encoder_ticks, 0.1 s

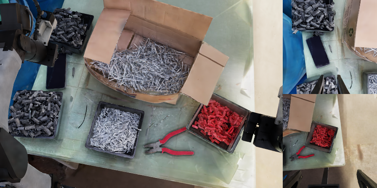R joints -13 77 98 -84 -5 -11, 273 -276 316, 45 -1 -89, -1 -100 0, 93. L joints 19 97 89 -57 10 19, 394 337 203, 45 -2 -89, -3 -100 0, 24. Camera 51 -32 896, 37 9 -92, 24 -97 0
1903,2926,3158,1090,1990,1926,93,2262,3155,3065,1402,2156,2261,24

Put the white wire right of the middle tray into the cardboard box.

1935,2912,3122,1116,2010,1977,53,2262,3155,3065,1402,2156,2261,24
